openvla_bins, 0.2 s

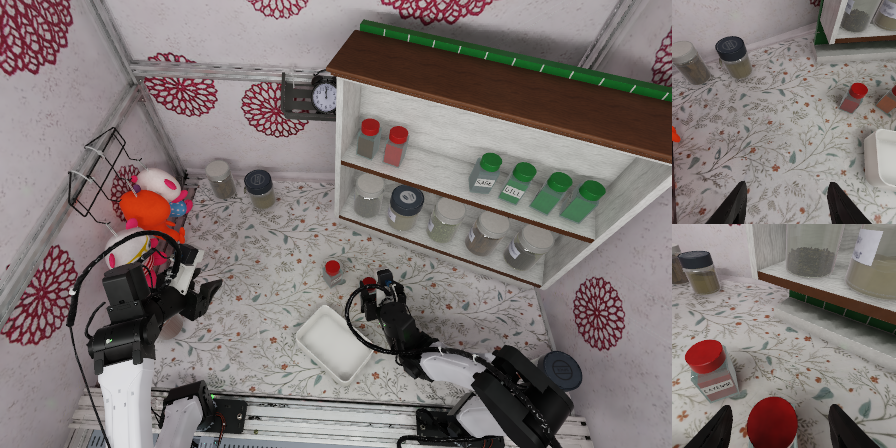R 102 155 939, -24 -60 77, 97 -20 15, 65. L -282 120 779, 37 -29 88, 88 40 -24, 57. Camera 982, 1 -57 -82

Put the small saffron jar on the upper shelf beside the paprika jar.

128 129 129 128 128 127 173 128 128 128 128 128 128 159
